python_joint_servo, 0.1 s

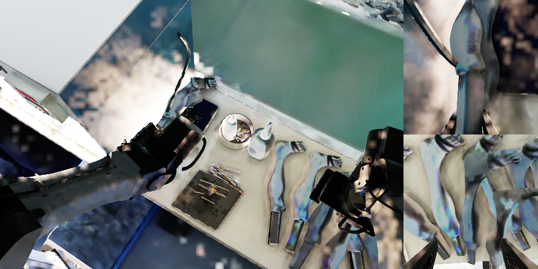R joints 9 114 93 -63 1 13, 401 -173 107, 12 0 -99, -9 -100 -1, 78. L joints -14 94 46 -16 -38 10, 357 246 72, 50 51 -70, -8 -78 -62, 27. Camera 150 0 756, 35 20 -91, 50 -87 0
right.servo_j([0.150, 1.981, 1.632, -1.104, 0.021, 0.230])
right.gripper.move(0.078)
left.servo_j([-0.245, 1.634, 0.806, -0.272, -0.662, 0.180])
left.gripper.move(0.027)

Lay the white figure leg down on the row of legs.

right.servo_j([0.187, 1.907, 1.638, -1.132, -0.033, 0.294])
right.gripper.move(0.079)
left.servo_j([-0.252, 1.621, 0.805, -0.276, -0.657, 0.192])
left.gripper.move(0.000)
